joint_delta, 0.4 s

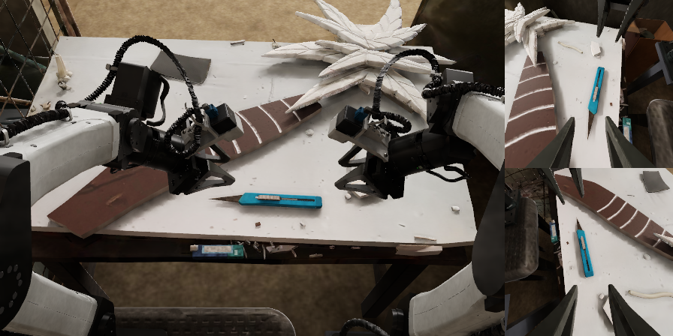R joints -10 87 52 -53 -45 -85, 264 -147 99, 14 69 -71, 97 -23 -3, 41. L joints -11 83 44 -26 47 55, 266 45 97, 15 -78 -61, -98 -22 4, 40. Camera -117 4 692, 54 0 -84, 2 -100 2

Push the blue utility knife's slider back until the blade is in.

R525579492513454381499 L472597506558590592499
